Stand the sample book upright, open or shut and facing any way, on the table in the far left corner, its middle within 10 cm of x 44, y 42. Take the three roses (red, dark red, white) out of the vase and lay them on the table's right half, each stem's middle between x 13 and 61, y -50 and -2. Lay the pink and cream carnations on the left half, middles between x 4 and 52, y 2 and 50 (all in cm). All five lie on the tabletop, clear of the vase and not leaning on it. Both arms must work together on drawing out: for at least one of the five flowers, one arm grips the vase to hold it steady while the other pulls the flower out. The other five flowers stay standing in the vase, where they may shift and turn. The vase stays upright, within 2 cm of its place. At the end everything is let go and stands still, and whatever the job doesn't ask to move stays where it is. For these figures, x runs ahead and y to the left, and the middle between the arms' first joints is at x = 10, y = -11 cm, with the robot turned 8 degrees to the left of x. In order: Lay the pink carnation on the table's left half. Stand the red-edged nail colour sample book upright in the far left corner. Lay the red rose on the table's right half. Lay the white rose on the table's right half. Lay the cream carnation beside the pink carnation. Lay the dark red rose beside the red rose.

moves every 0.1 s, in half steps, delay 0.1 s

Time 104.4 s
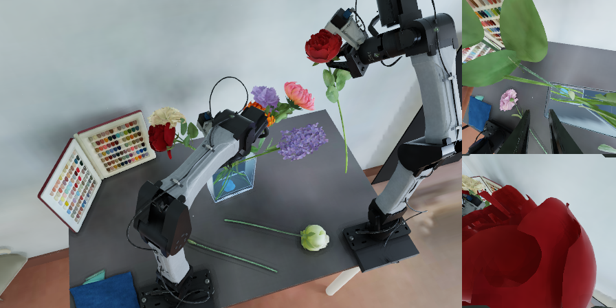C555 R563644413437568537550499587000 L485695375454582534580522555029

R496528545496494499500 L493476517517486517500
R495530541494492501500 L495474519523488514495
R497530541494492503500 L495470519527488516495
R497546553490490502500 L497466519531486517500
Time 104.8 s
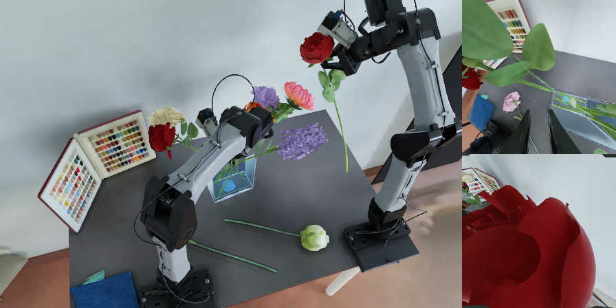C555 R563652421438572531548504587000 L484692377445575536574524563025

R495538543492492501500 L497472517525490514500
R499542539490490502500 L495470519528490509500
R502544532490490504500 L493464519532490509500
R505556538486490502500 L494460521536490510500
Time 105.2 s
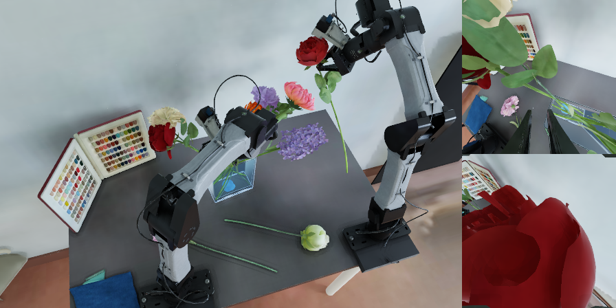C555 R563660428438575524546510588000 L483689379439568541569520569025

R501546530488492502500 L497466517528492507500
R506556525486492502500 L497464519529490505495
R513560518484490503500 L496464521531490503495
R518572519482490501500 L496464523535488504500
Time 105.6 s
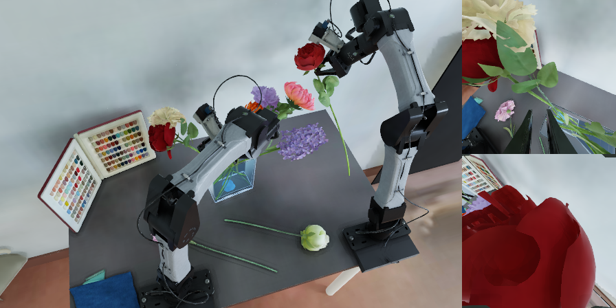C555 R565671432439578514544519588000 L481684381435560547564510576020

R517584513477492498500 L496466525535486502500
R514590502475494496500 L497466527538482499500
R514580498477496496500 L497470527536482498500
R508578497476500492500 L490476524535478494500
